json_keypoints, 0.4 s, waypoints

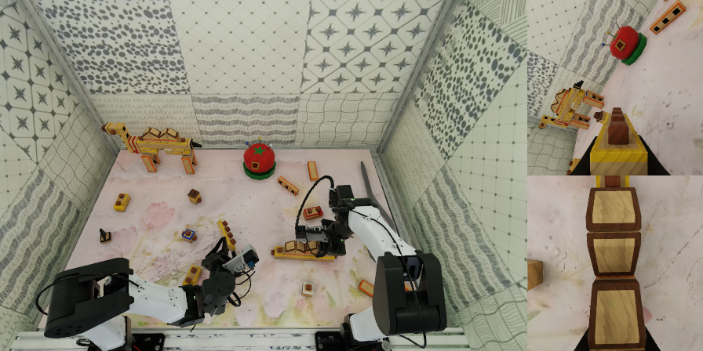R 253 -245 69, 3 28 -96, 100 -7 2, 31. L 249 42 116, 99 -7 -15, -16 -53 -83, 31. Camera -107 -68 869, 63 0 -77, -1 -100 0
{"right": {"points": [249.2, -279.0, 184.1, 228.1, -243.6, 68.6, 278.5, -246.9, 69.4]}, "left": {"points": [130.7, 50.9, 133.9, 244.8, 28.8, 94.7, 253.2, 55.7, 137.2]}}

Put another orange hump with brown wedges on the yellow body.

{"right": {"points": [248.3, -279.6, 179.3, 241.5, -245.7, 63.9, 261.5, -247.1, 64.1]}, "left": {"points": [130.7, 50.9, 133.9, 247.3, 37.0, 107.6, 250.6, 47.5, 124.3]}}
